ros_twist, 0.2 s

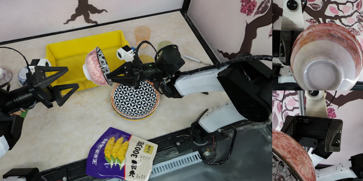R 212 -29 246, 3 99 13, -1 13 -99, 4. L 212 91 284, 15 -99 6, 5 7 100, 75. Camera -112 -12 711, 48 -15 -87, -29 -96 0

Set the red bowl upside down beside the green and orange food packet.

right_twist: {linear: {x: -0.002, y: -0.001, z: 0.001}, angular: {x: 0.00, y: 0.00, z: 0.00}}
right_gripper: {position: 0.000}
left_twist: {linear: {x: 0.025, y: -0.059, z: -0.021}, angular: {x: -0.08, y: 0.05, z: -0.26}}
left_gripper: {position: 0.076}
